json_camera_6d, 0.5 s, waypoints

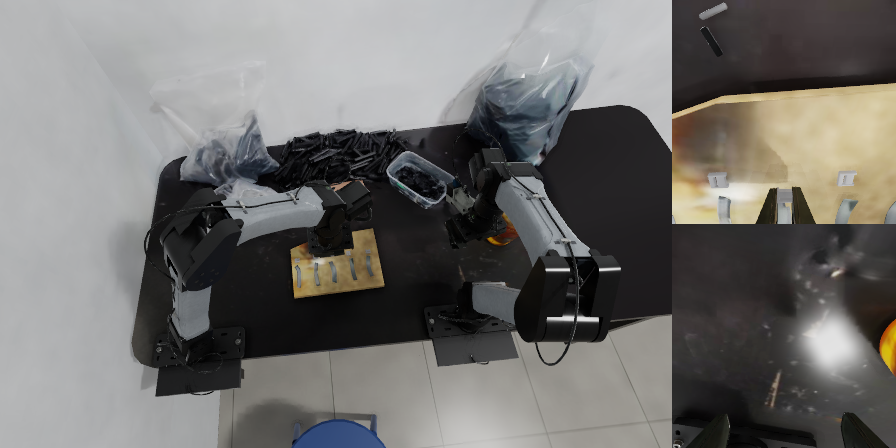R 307 36 841, 2 48 88, 94 -32 15, 70. L -9 71 891, 5 46 89, 99 -13 1, 11. Camera 854, -2 -48 -88
{"right": {"position": [0.307, 0.036, 0.841], "rotation": [-0.350, -0.820, 0.453, 0.936, -0.317, 0.150], "gripper": 0.070}, "left": {"position": [-0.009, 0.071, 0.891], "rotation": [-0.121, -0.878, 0.463, 0.991, -0.131, 0.011], "gripper": 0.011}}

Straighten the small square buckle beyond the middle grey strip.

{"right": {"position": [0.307, 0.036, 0.841], "rotation": [-0.349, -0.821, 0.452, 0.937, -0.314, 0.155], "gripper": 0.070}, "left": {"position": [-0.011, 0.074, 0.896], "rotation": [-0.128, -0.876, 0.465, 0.991, -0.134, 0.021], "gripper": 0.000}}
